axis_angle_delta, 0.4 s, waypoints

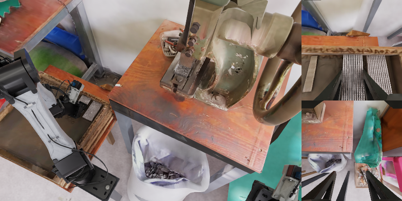R 190 -283 90, 64 0 -77, 0 -100 0, 71. L 242 455 -119, 63 2 -77, 3 -100 0, 45. Camera -19 -27 726, 43 22 -87, 45 -89 0

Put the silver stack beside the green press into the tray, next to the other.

right position: 0.0 0.0 0.0; rotation: -0.67 -0.58 0.45 0.1; gripper: 7.0
left position: -0.3 -0.6 -0.3; rotation: -0.63 0.77 -0.13 0.7; gripper: 3.4
